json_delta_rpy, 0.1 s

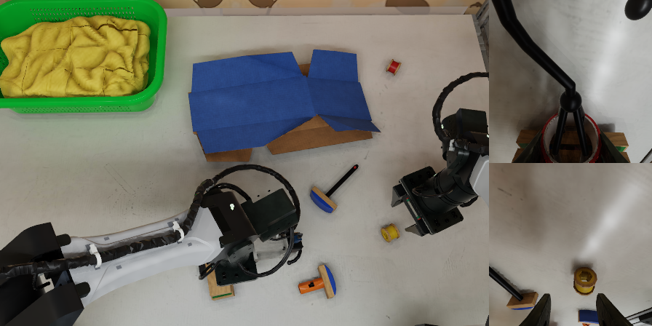R 245 -309 58, -3 22 -98, -91 -41 -6, 45. L 169 -4 32, 0 -2 -100, -98 -17 0, 49. Camera 14 -27 834, 40 1 -92, 0 -100 -1

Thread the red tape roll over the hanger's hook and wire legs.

{"right": {"position": {"x": 0.4, "y": 2.1, "z": -5.3}}, "left": {"grip": 0.06}}
